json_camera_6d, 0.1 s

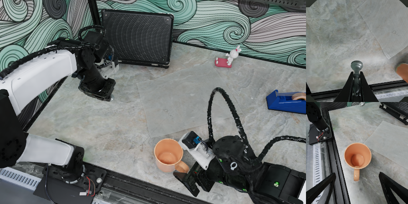R 99 168 599, -58 3 81, 62 -64 46, 96. L -159 -16 719, 14 44 89, 91 29 -29, 16. Camera 703, 0 -59 -81
{"right": {"position": [0.099, 0.168, 0.599], "rotation": [-0.530, -0.770, -0.355, 0.615, -0.637, 0.464], "gripper": 0.096}, "left": {"position": [-0.159, -0.016, 0.719], "rotation": [0.384, -0.851, 0.358, 0.912, 0.289, -0.292], "gripper": 0.016}}

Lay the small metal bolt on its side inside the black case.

{"right": {"position": [0.099, 0.169, 0.599], "rotation": [-0.531, -0.770, -0.353, 0.616, -0.637, 0.463], "gripper": 0.096}, "left": {"position": [-0.181, -0.087, 0.758], "rotation": [0.249, -0.967, 0.053, 0.938, 0.227, -0.262], "gripper": 0.000}}
